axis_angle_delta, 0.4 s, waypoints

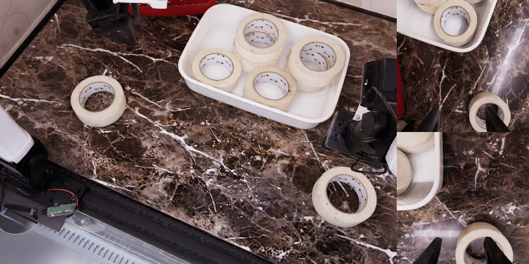R 283 -237 109, 37 1 -93, 0 -100 -1, 50. L 318 224 178, 15 -35 -92, -94 -33 -2, 51. Camera -86 -96 717, 41 18 -89, 40 -92 0

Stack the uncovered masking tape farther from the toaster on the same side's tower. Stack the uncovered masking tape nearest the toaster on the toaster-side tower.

right position: 6.8 7.1 -0.1; rotation: -0.15 -0.45 -0.88 4.7; gripper: 5.1
left position: 8.5 -9.6 -1.0; rotation: 0.66 0.60 -0.45 2.9; gripper: 5.1
